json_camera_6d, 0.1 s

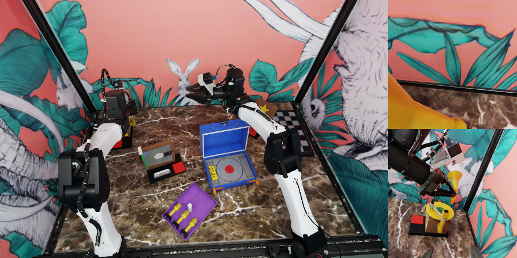R -21 -146 811, -100 -4 5, 5 -93 35, 24. L -294 -121 891, -16 -46 87, 98 -14 10, 14. Camera 827, -1 -63 -78
{"right": {"position": [-0.021, -0.146, 0.811], "rotation": [-0.033, -0.357, -0.934, 0.053, -0.933, 0.355], "gripper": 0.024}, "left": {"position": [-0.294, -0.121, 0.891], "rotation": [-0.076, -0.874, -0.479, 0.985, -0.141, 0.102], "gripper": 0.014}}

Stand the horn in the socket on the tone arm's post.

{"right": {"position": [-0.022, -0.147, 0.808], "rotation": [-0.031, -0.355, -0.934, 0.049, -0.934, 0.354], "gripper": 0.024}, "left": {"position": [-0.293, -0.107, 0.904], "rotation": [-0.078, -0.893, -0.443, 0.985, -0.138, 0.106], "gripper": 0.000}}
